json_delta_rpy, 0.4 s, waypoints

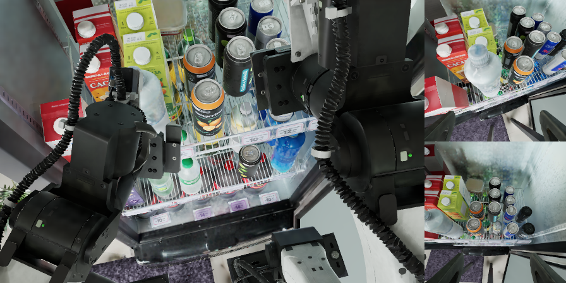R 230 -172 789, 74 -3 -67, 0 -100 4, 74. L 237 35 669, 72 -25 -65, -32 -95 1, 94. Camera -17 -15 1210, 35 -8 -93, -23 -97 0

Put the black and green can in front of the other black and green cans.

{"right": {"position": {"x": 6.5, "y": -13.7, "z": 41.2}, "rotation": {"roll": -0.5, "pitch": -6.5, "yaw": -0.6}, "grip": 0.79}, "left": {"position": {"x": 3.8, "y": -25.4, "z": -41.1}, "rotation": {"roll": -0.9, "pitch": -0.7, "yaw": -2.0}}}
